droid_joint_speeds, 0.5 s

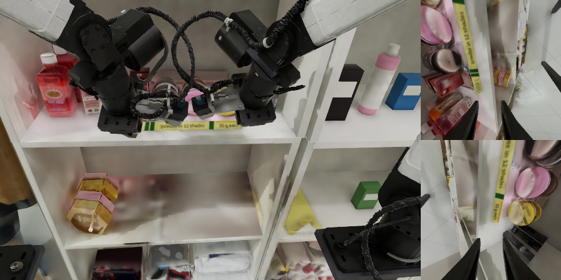R joints 42 88 46 -21 21 -61, 293 -129 436, 56 2 -83, 82 13 56, 36. L joints -46 90 49 -25 -17 55, 270 98 430, 48 -9 -87, -86 12 -49, 36. Camera -230 13 769, 79 -11 -60, -10 -99 5

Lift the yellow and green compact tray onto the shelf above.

[0.01, -0.02, 0.00, -0.02, 0.01, 0.00, 0.62, -0.01, -0.02, 0.00, -0.02, -0.01, -0.01, 0.62]
